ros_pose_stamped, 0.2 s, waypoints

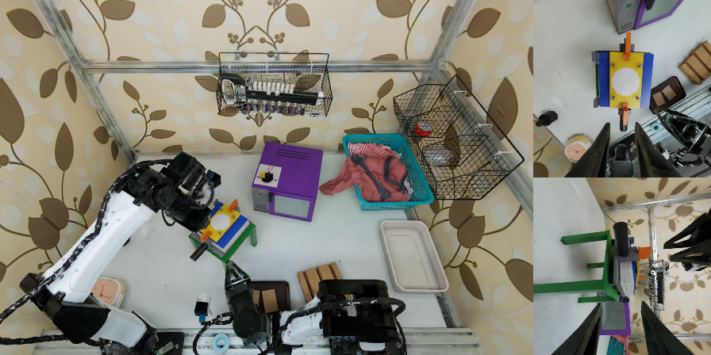R 163 68 156, 92 38 -4, 8 -9 99, 47. L 252 140 265, 22 -17 -96, -56 -83 2, 30. Camera -123 -40 907, 63 1 -78, 0 -100 -1
right_pose: {position: {x: 0.1629, y: 0.0678, z: 0.1563}, orientation: {x: 0.434, y: 0.578, z: 0.596, w: 0.350}}
right_gripper: {position: 0.0467}
left_pose: {position: {x: 0.2521, y: 0.1401, z: 0.2647}, orientation: {x: 0.947, y: -0.289, z: 0.134, w: 0.051}}
left_gripper: {position: 0.0299}

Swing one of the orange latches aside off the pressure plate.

right_pose: {position: {x: 0.1717, y: 0.1069, z: 0.1661}, orientation: {x: 0.372, y: 0.603, z: 0.580, w: 0.401}}
right_gripper: {position: 0.0461}
left_pose: {position: {x: 0.2425, y: 0.1360, z: 0.2673}, orientation: {x: 0.947, y: -0.299, z: 0.114, w: 0.040}}
left_gripper: {position: 0.0301}
